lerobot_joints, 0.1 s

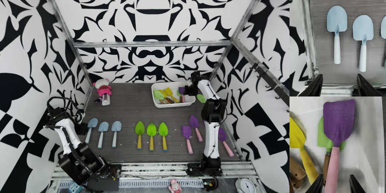R joints -1 140 132 -65 -6 5, 543 -298 84, 28 11 -95, -7 -99 -13, 45. L joints 42 73 62 -66 8 43, 202 454 150, 24 3 -97, -3 -100 -4, 60. Camera -118 63 895, 62 -1 -78, -1 -100 0
{"right_j1.pos": -0.6, "right_j2.pos": 139.9, "right_j3.pos": 131.8, "right_j4.pos": -65.4, "right_j5.pos": -6.2, "right_j6.pos": 4.6, "right_grip.pos": 47, "left_j1.pos": 41.8, "left_j2.pos": 73.4, "left_j3.pos": 62.4, "left_j4.pos": -66.2, "left_j5.pos": 8.3, "left_j6.pos": 43.4, "left_grip.pos": 62}

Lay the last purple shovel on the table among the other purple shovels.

{"right_j1.pos": -1.8, "right_j2.pos": 143.3, "right_j3.pos": 135.4, "right_j4.pos": -69.7, "right_j5.pos": -13.8, "right_j6.pos": 13.3, "right_grip.pos": 49, "left_j1.pos": 41.8, "left_j2.pos": 73.4, "left_j3.pos": 62.4, "left_j4.pos": -66.2, "left_j5.pos": 8.3, "left_j6.pos": 43.4, "left_grip.pos": 62}
